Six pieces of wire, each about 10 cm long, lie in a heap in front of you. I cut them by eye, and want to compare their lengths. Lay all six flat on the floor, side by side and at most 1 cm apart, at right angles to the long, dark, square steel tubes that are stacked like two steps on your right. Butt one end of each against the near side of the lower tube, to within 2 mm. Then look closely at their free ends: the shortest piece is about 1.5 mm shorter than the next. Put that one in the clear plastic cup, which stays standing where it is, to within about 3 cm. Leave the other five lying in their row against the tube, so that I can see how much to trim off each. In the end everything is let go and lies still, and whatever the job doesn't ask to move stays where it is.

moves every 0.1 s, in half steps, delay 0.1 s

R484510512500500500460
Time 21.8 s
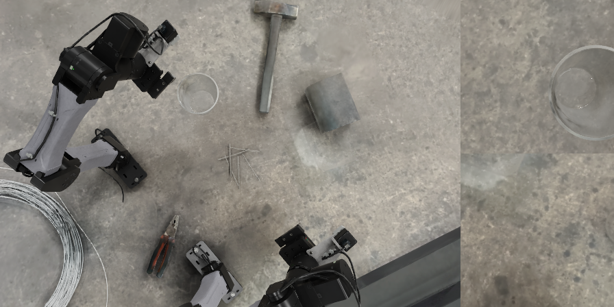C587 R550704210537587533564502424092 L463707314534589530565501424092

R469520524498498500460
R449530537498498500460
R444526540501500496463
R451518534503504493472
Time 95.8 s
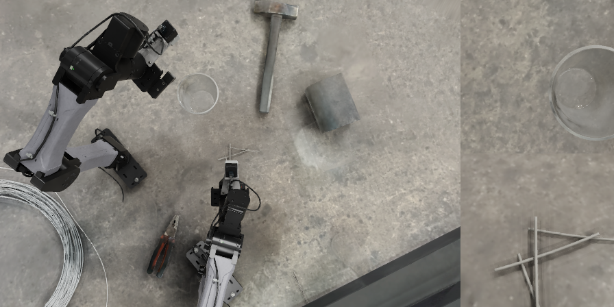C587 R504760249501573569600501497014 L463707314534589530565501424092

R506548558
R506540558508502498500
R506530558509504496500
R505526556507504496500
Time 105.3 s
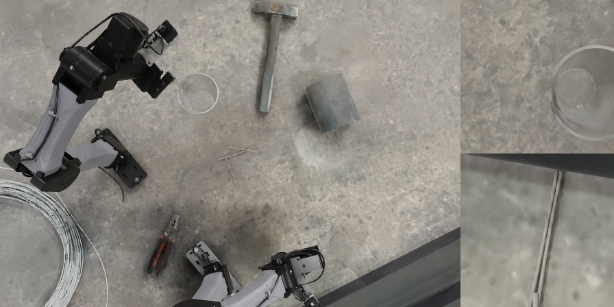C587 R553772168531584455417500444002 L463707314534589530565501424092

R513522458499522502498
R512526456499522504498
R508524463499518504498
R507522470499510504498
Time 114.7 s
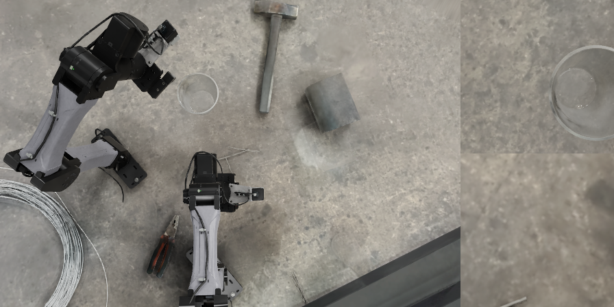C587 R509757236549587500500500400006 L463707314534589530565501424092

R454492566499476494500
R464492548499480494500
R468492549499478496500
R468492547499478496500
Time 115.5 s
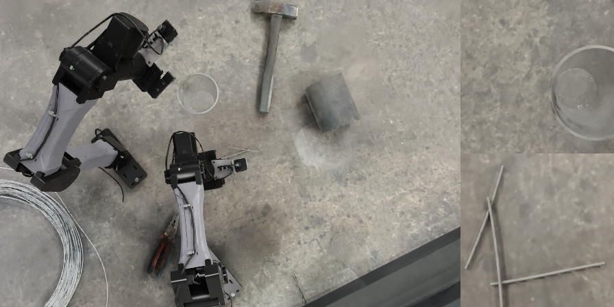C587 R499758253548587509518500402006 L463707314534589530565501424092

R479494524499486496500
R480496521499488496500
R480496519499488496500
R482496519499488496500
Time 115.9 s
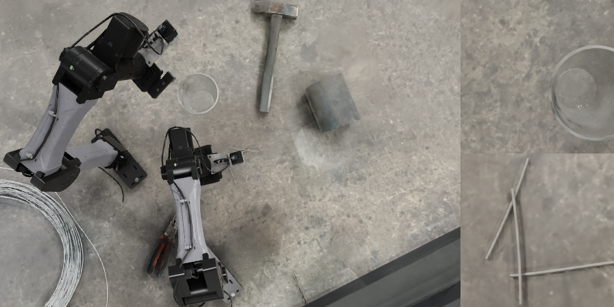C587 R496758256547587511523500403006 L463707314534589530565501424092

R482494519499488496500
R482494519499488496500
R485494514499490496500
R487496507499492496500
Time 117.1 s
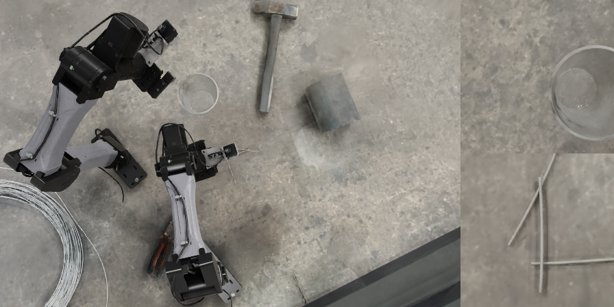C587 R493758260547587514530499405006 L463707314534589530565501424092

R503498497
R503500495
R501500496
R501500496
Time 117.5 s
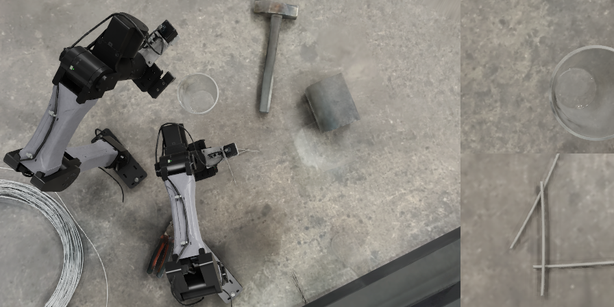C587 R493757260548587515530500405006 L463707314534589530565501424092

R501502496
R501502496
R501502496
R510518506498502500510
R518536516498502500510
R533556519500500500506
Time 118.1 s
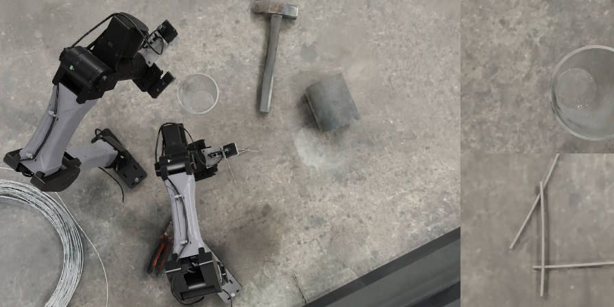C587 R493758260548587514530498405013 L463707314534589530565501424092

R547570524
R541554519505502503500
R540552523507502503500
R535548527509500504500
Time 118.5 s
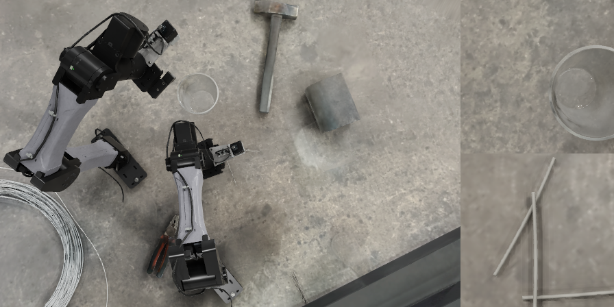C587 R499767261549587511530495405015 L463707314534589530565501424092

R536552520507500504500
R532552515507500503500
R525546517507500504500
R518538516507500504500
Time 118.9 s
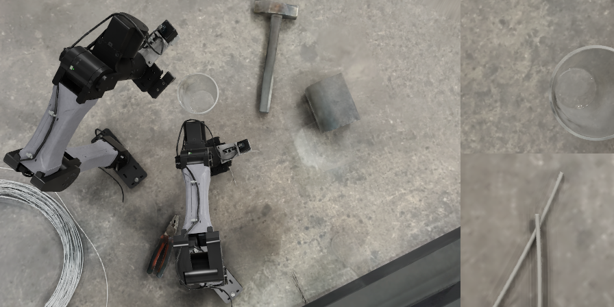C587 R503773263549586511531495405015 L463707314534589530565501424092

R515534513507502504500
R514530507507502504500
R511528502507502504500
R512526499505502505500
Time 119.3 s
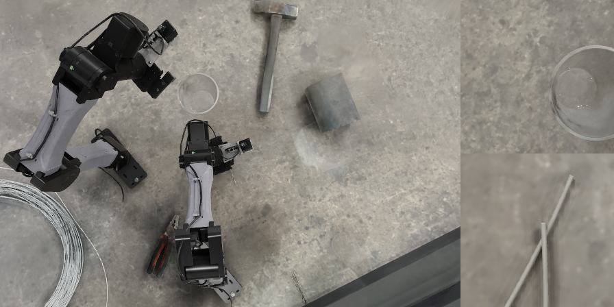C587 R505777264549586513531496405015 L463707314534589530565501424092

R510526500505502505500
R510524500505504505500
R509522496505504505500
R510518498505504505500
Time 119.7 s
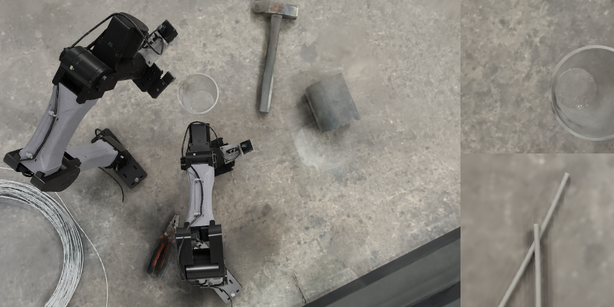C587 R506779263549586513532496405015 L463707314534589530565501424092

R508514500505504505500
R507512503505504505500
R507510503505502505500
R507510503505502505500
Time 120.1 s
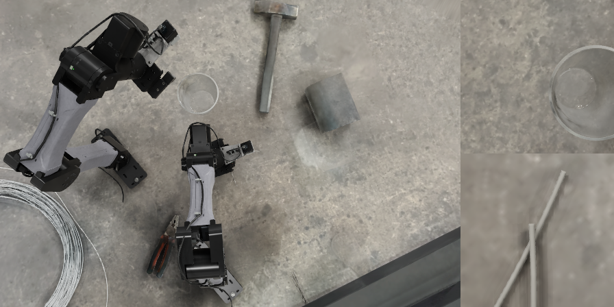C587 R506780262549586512531496405015 L463707314534589530565501424092

R504510501505502505500
R499506504503502505500
R495502505
R495500505
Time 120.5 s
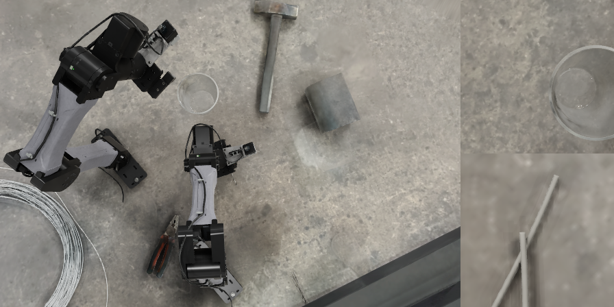C587 R507781262549586512530497405015 L463707314534589530565501424092

R497500503
R495500503
R495500503
R497500503
R497500503
R497500503
R497500503
R497500505503500503484
R497500505502500501484
R500498498
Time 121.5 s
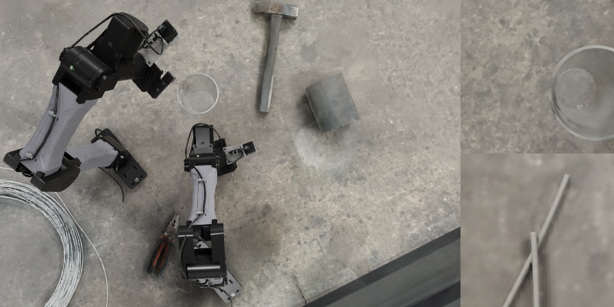C587 R507781263548587514530499405003 L463707314534589530565501424092

R501500494
R499500494
R499498496
R499496496
R499494496
R499480496
R499466496
R499442496
R501420496
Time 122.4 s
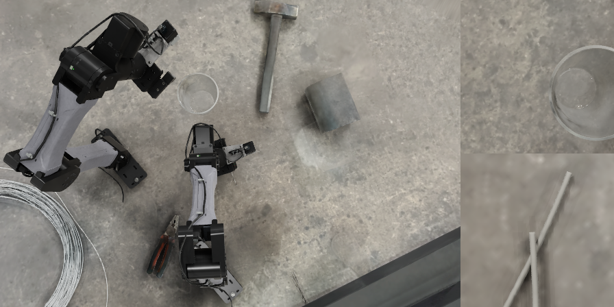C587 R506781263547587514530499405002 L463707314534589530565501424092

R504424499
R508442498
R509466494
R508476492499500494498
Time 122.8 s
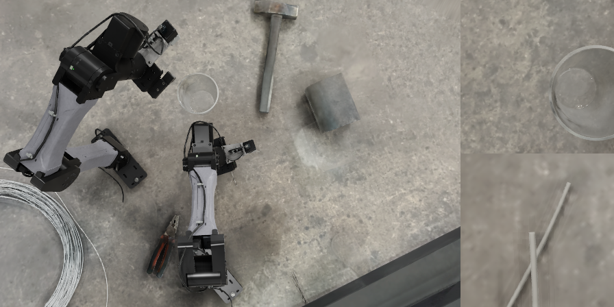C587 R506774264545588515531500405002 L463707314534589530565501424092

R507476496501502494498
R508474498501502494498
R508476500503502493498
R509476504503500493498
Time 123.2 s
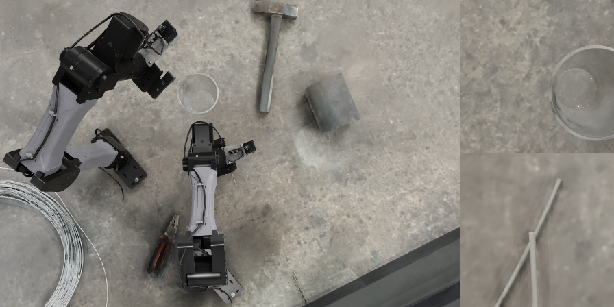C587 R506774262545588513531498405002 L463707314534589530565501424092

R509484502503500493498
R507492503
R504498501
hold
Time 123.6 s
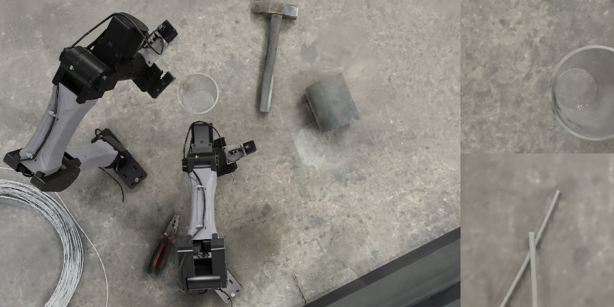C587 R506771263547587514530499405002 L463707314534589530565501424092

hold
hold
hold
hold
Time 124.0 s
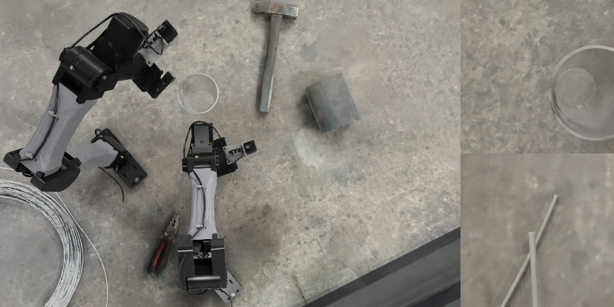C587 R507771263548587514530498405002 L463707314534589530565501424092

R506494482500510502498
R516488463500520502498
R526484436500534502498
R537482415499546502498
R531496423497538503498
R531504415493536504498
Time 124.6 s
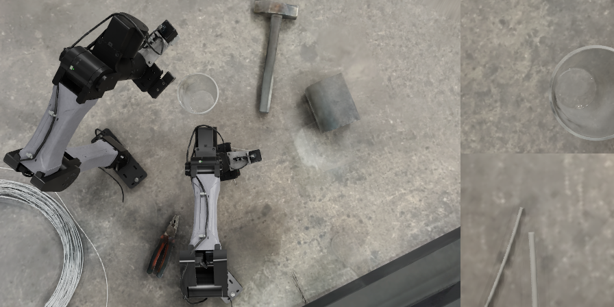C587 R510766257549587510517502401002 L463707314534589530565501424092

R531508406493534504498
R536506393493538504498
R525506416495530503498
R523508416495530503498
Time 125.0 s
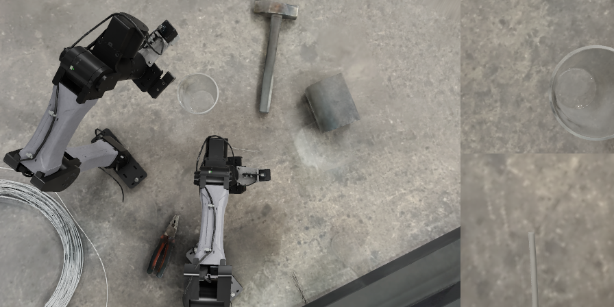C587 R515765248549587503503502400002 L463707314534589530565501424092

R524512412493530504498
R532512394493536504498
R523510416493528504498
R519512417493528506498
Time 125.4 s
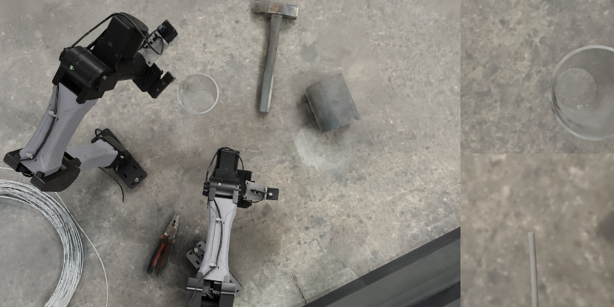C587 R521764236549587495486502401002 L463707314534589530565501424092

R520516413493528506498
R528518395492534508498
R517516416494526508498
R514516421494526508498
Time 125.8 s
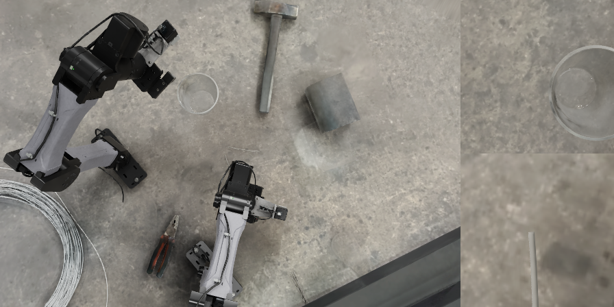C587 R527763225547587488471503404002 L463707314534589530565501424092

R513522415494528510498
R519522399494534510498
R508520420494526510498
R507522424495522512498
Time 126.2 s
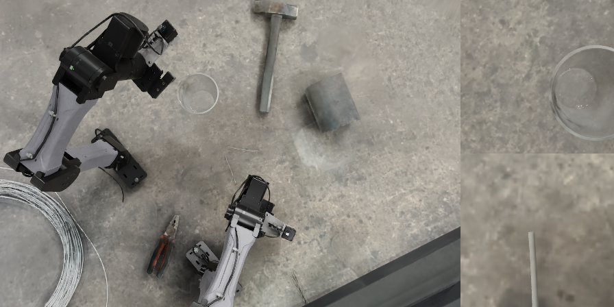C587 R532763214545587481456503410002 L463707314534589530565501424092

R510526422495524512498
R516528404495530514498
R505526433496518511498
R506526439499516513498
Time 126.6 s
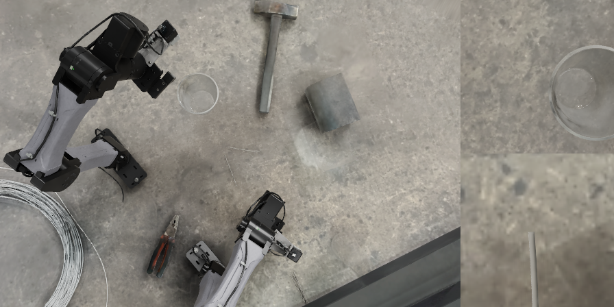C587 R537764201541587473442502419002 L463707314534589530565501424092

R509530436501516512498
R520532421502524510498
R512528448504514509498
R516530453506514507498
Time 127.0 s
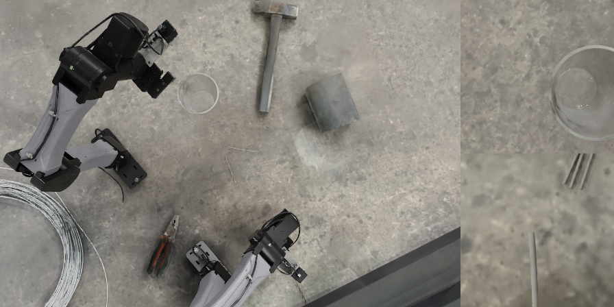C587 R540765189534588466430500428002 L463707314534589530565501424092

R521534450506516507498
R525538432508524506498
R518532457508514506498
R519538460508512506498
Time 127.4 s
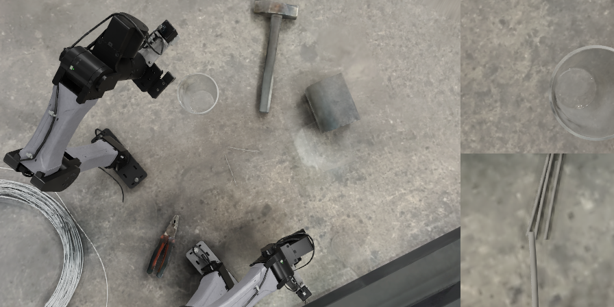C587 R544767178529588462420500440002 L463707314534589530565501424092

R524544455508514506498
R527550442508520508498
R521546458508514506498
R520542471507508504498
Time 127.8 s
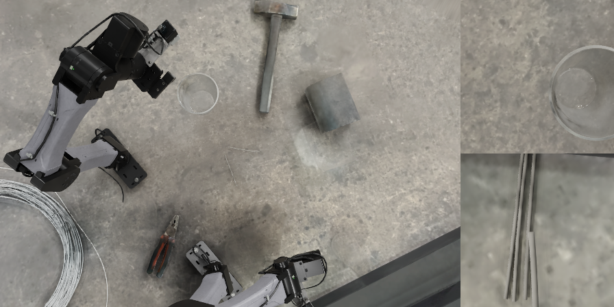C587 R548769169523588459414499449002 L463707314534589530565501424092

R520540479509508502498
R517540477509510504498
R515536484509508502498
R516532490509502502498
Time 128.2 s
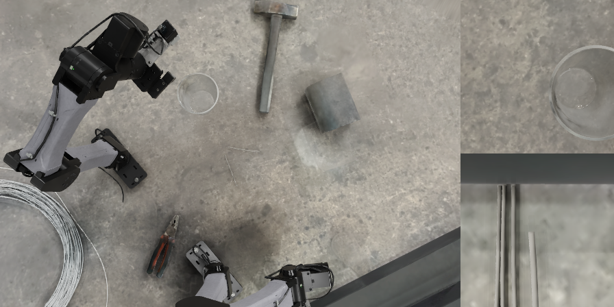C587 R550773162517589458409497458002 L463707314534589530565501424092

R518528496508498500498
R516530496508496500498
R516528496508496500498
R513530495508496500498
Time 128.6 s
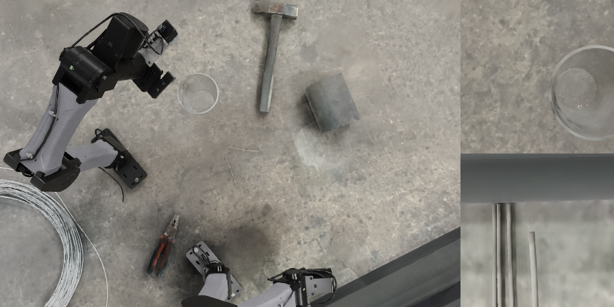C587 R551774160516589457409498459002 L463707314534589530565501424092

R511532495507496503498
R508530500507494503498
R505528505507494503498
R504526507509494502498
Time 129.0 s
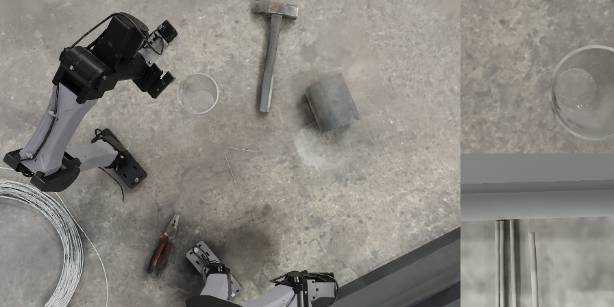C587 R553775158517589457409498459002 L463707314534589530565501424092

R502526508509496502498
R500526508509496502498
R500526508507496503498
R496524507507498503498
